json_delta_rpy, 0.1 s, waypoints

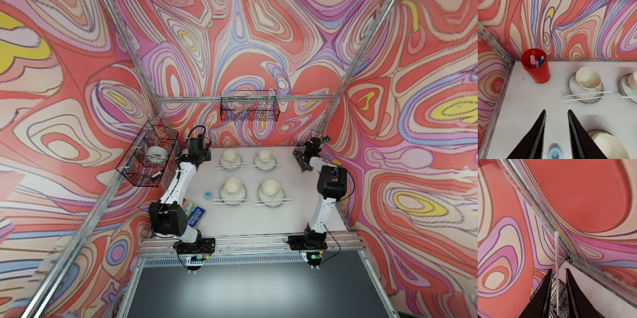R 590 -495 204, 78 -60 -19, -60 -63 -49, 20. L 447 271 264, 77 0 -64, 1 -100 1, 30. Camera -125 76 882, 64 -2 -76, -3 -100 0

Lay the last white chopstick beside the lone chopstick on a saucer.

{"right": {"position": {"x": 12.3, "y": -8.7, "z": 5.3}, "rotation": {"roll": -1.2, "pitch": -1.4, "yaw": 1.1}}, "left": {"position": {"x": 0.2, "y": 0.3, "z": -0.2}, "rotation": {"roll": 0.4, "pitch": 0.2, "yaw": -0.3}, "grip": 0.32}}
